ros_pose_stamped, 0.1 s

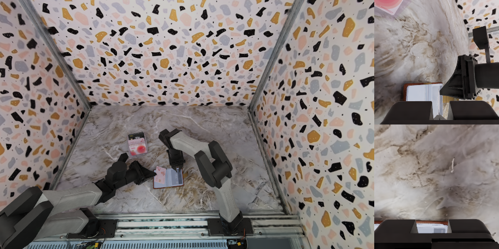R 259 -68 23, 0 -4 -100, 18 -98 4, 11. L 217 48 71, 59 -68 -43, 7 -49 87, 0. Camera -123 -90 870, 64 -3 -77, -2 -100 2
right_pose: {position: {x: 0.2595, y: -0.0680, z: 0.0230}, orientation: {x: 0.996, y: 0.092, z: -0.001, w: 0.018}}
right_gripper: {position: 0.0109}
left_pose: {position: {x: 0.2171, y: 0.0478, z: 0.0710}, orientation: {x: 0.826, y: 0.185, z: 0.255, w: 0.468}}
left_gripper: {position: 0.0002}

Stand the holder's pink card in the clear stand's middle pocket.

right_pose: {position: {x: 0.2574, y: -0.0714, z: 0.0212}, orientation: {x: 0.995, y: 0.092, z: -0.002, w: 0.030}}
right_gripper: {position: 0.0110}
left_pose: {position: {x: 0.2087, y: 0.0519, z: 0.0725}, orientation: {x: 0.841, y: 0.178, z: 0.237, w: 0.453}}
left_gripper: {position: 0.0000}
